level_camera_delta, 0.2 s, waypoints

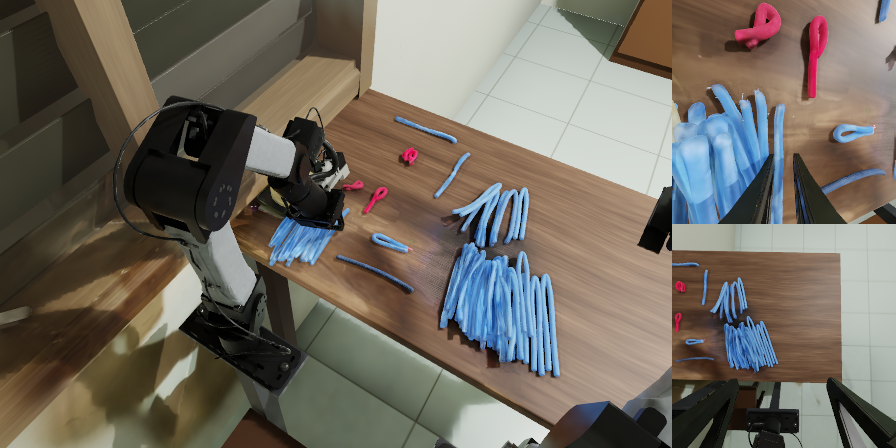R 398 427 292, 24 88 41, 85 1 -52, 92. L 1 716 558, 45 88 14, 83 -36 -42, 20. Camera 734, 0 79 62, 100 0 0

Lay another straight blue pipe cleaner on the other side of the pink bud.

R500500500500500500500 L502499498507499515499
